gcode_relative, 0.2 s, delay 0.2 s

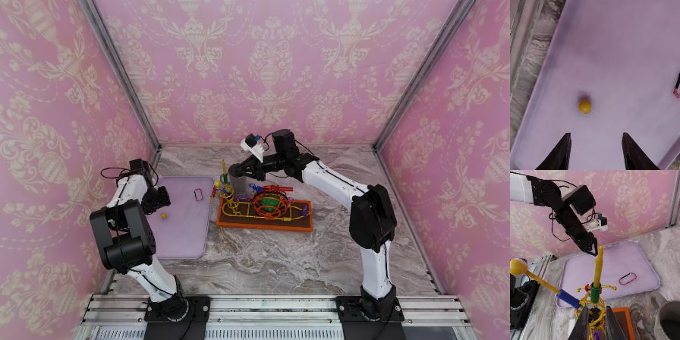R 380 114 261, -1 96 -29, 95 -8 -29, 17. L 335 427 90, 20 3 -98, 43 -90 6, 49. Camera -120 58 882, 63 0 -78, 0 -100 0

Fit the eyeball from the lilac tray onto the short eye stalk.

T1 G91 G1 X0.0 Y0.0 Z0.0 A0.0 B0.0 C0.0 S15.6
T2 G91 G1 X-0.2 Y0.0 Z-0.9 A0.0 B0.2 C0.1 S48.7
